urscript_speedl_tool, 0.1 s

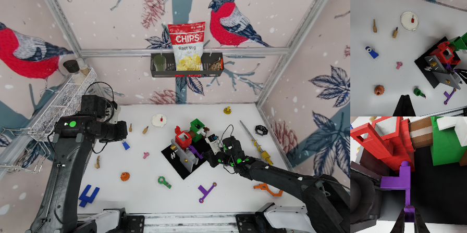R 151 718 348, -62 63 47, 76 31 58, 14. L -213 499 336, 21 84 50, 97 -25 1, 0. Camera 798, -1 76 65, 100 1 0

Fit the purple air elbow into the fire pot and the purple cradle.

speedl(in_tool([0.047, 0.008, -0.004, -0.04, 0.14, -0.02]), a=5) # right
rq_move(255) # right
speedl(in_tool([0.000, 0.000, 0.000, 0.00, 0.00, 0.00]), a=5) # left
rq_move(255) # left
